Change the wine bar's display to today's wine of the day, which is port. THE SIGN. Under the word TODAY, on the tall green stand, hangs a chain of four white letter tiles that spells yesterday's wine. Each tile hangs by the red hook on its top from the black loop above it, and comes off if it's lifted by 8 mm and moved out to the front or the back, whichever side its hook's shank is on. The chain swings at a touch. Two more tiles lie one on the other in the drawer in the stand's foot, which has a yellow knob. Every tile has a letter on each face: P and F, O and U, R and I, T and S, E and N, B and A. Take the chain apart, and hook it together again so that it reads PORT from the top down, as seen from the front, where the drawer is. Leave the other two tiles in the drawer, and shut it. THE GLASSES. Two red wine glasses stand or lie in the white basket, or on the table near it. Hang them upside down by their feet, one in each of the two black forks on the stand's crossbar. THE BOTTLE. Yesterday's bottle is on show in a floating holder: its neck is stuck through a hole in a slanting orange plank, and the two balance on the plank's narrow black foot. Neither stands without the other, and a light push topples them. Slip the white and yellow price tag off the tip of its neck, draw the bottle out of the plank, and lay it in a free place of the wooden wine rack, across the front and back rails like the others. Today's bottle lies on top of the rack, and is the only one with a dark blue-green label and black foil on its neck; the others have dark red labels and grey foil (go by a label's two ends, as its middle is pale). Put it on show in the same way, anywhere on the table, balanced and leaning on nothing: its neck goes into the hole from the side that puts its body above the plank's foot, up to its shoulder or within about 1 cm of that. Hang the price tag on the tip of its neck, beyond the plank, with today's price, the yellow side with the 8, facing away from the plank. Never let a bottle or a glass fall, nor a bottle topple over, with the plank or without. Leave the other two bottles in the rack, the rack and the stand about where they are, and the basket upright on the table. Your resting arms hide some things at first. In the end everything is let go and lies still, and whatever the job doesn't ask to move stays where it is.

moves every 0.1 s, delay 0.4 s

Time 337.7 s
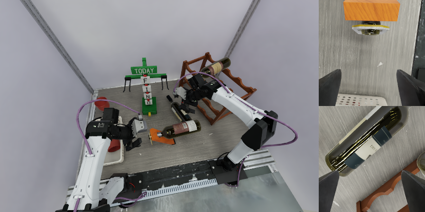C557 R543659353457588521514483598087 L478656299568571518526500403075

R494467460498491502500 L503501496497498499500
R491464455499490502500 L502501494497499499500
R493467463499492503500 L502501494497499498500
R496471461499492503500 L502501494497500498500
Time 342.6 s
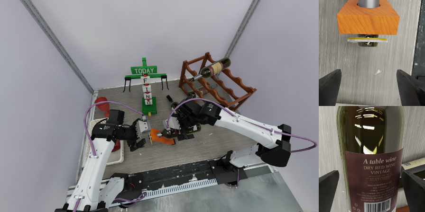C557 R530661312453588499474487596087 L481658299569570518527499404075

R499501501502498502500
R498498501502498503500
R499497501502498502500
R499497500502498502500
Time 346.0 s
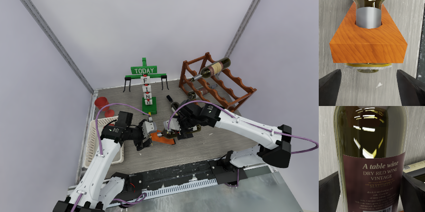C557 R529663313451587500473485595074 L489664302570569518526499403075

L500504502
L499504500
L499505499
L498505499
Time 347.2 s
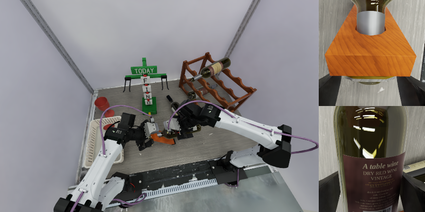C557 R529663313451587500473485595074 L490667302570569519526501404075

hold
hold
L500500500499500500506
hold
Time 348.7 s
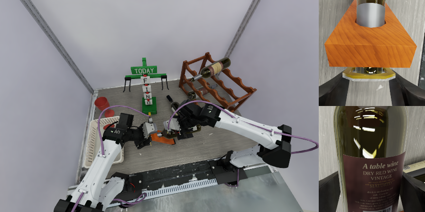C557 R529663312451587500473485595074 L487668301569570519528498404052

L494497524504512490500
L507501536504515487500
L516501541504516485500
L522498542506515483500
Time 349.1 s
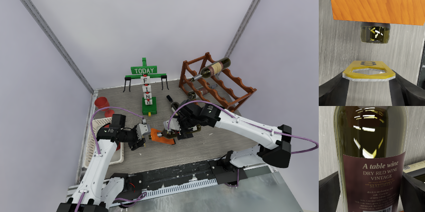C557 R529663312451587500473485595074 L478669300568571519529498404052

L528496543508515482500
L532498541508514482500
L536499539508514482500
L529496529508511485500
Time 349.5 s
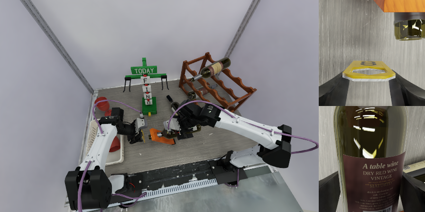C557 R529663312451587500473485595074 L479673311576565509518492402052

L530500525508510485500
L531504521507510485500
L532505520506510486500
L530510517506509487500
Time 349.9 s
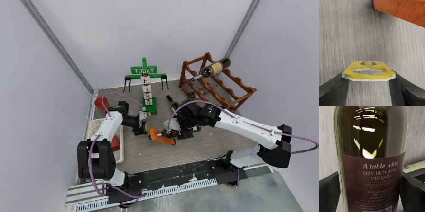C557 R529663312451587500473485595074 L486677322583555501506493400052

L524509514506507489500
L518504511507505490500
L513505509505503491500
L509505506505502492500
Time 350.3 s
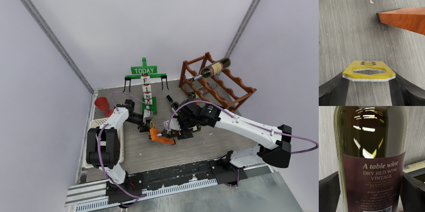C557 R529663312451587500473485595074 L494682327587549494497494400052

L507506504504501493500
L506507501502501494500
L505508498500501495500
L505508498499501495500
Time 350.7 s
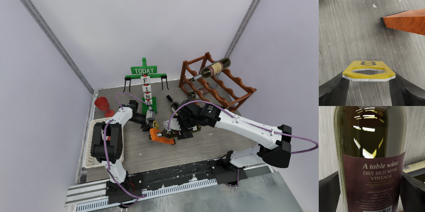C557 R529663312451587500473485595074 L497686330589546494494499400052

L505508496499501495500
L505509496499501495500
L505506495499501495500
L505503496499502495500
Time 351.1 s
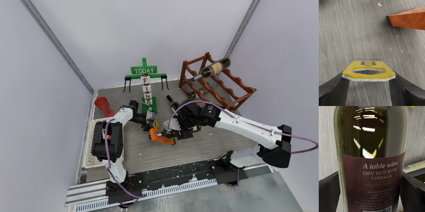C557 R529663312451587500473485595074 L497688331589546495494501400052

L505500496499502495500
L505499495498501495500
L505499496499501495500
L505499496499501495500
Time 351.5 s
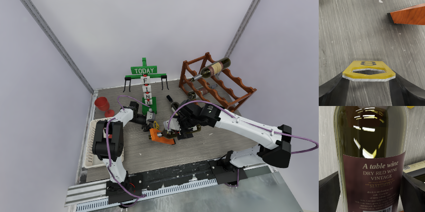C557 R529663312451587500473485595074 L497690331589546495494501400052

L504499496499501496500
L503500496499501497500
L502499497
L501499498
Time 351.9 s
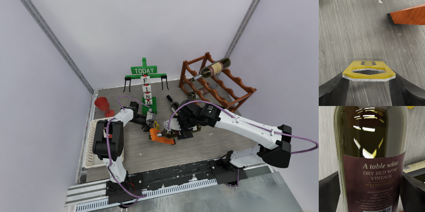C557 R529663313451587500473485595074 L497690330590544494493501400052

hold
hold
L496504501
L492507501
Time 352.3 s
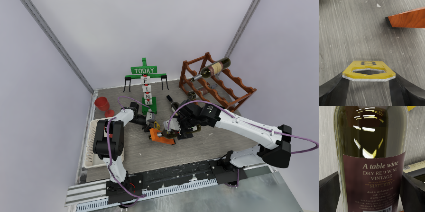C557 R529663312451587500473485595074 L498690330591541494493501400052

L488510501
L486511501
L482514502499499504500
L479517502499499507500
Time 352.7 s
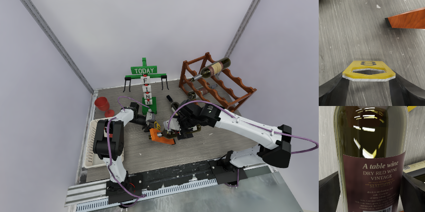C557 R529663312451587500473485595074 L498691330591541493492502400051

L478520502499499510500
L478522502499499512500
L479522502499500513500
L479524502499500515500
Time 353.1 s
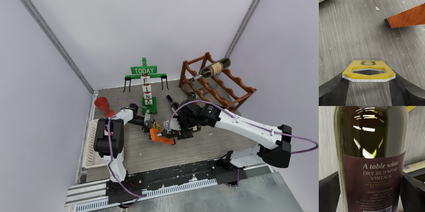C557 R529663313451587500473485595074 L497691330593535493492503400051

L480525502499500517500
L480525502499500517500
L480526502499500518500
L480528502499500519500
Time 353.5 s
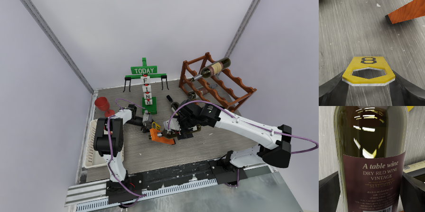C557 R529663312451587500473485595074 L496692330594535494492503400052

L481527502499500518500
L482526502499500517500
L483524501499500516500
L485521501499500514500
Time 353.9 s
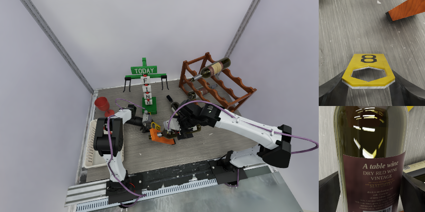C557 R529663312451587500473485595074 L495693330593537494493503400052

L486518501499500512500
L488516501499500511500
L489512501499500509500
L492507502500499506500
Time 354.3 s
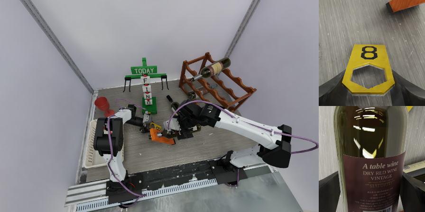C557 R529663313451587500473485595074 L493696330590542494492503400052

L495501502500499503500
L497498502
L499496502
L500495502
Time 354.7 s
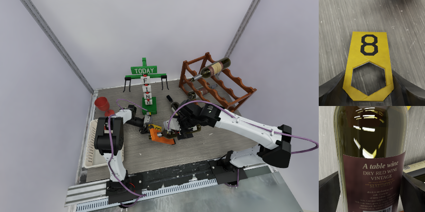C557 R529663313451587500473485595074 L491700330586550493491501400052

L500495502
L500495502
L500495502
L502495502
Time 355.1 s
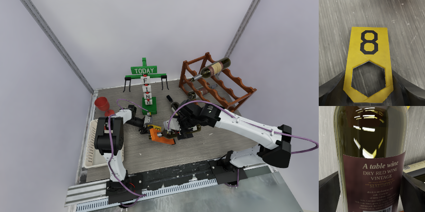C557 R529663313451587500473485595074 L490701330585551493491500400051

L503495501
L503495501
L503496501
L503496501
L503496500
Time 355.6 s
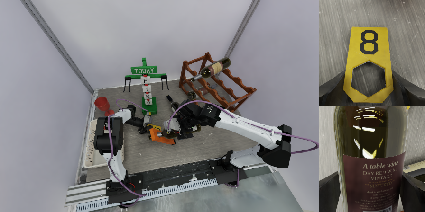C557 R529663313451587500473485595074 L489701330586551493492500400051

L503497499
L503497499
L503497499
L503497499
L502497499500501499523
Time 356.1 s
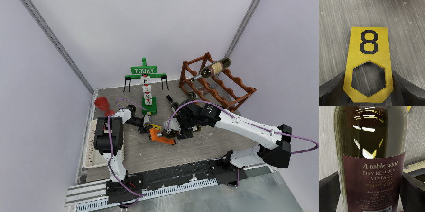C557 R529663313451587500473485595074 L489701330586551494492500400051

L502497499500501499523
L501498500501500499519
hold
hold
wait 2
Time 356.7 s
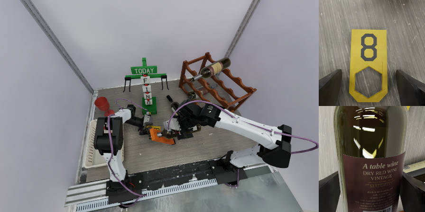C557 R529663313451587500473485595074 L489700330586551493493500400074

hold
hold
L500489499
L500478498
L498465497
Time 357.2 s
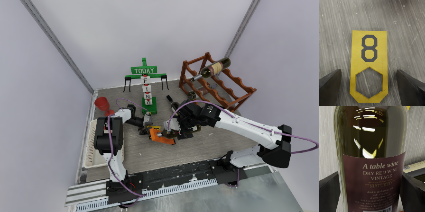C557 R529663313451587500473485595074 L490700331586550494493500400074

L497456496498499501500
L489447493498495500510
L483441489498492500510
L474438481497487500508
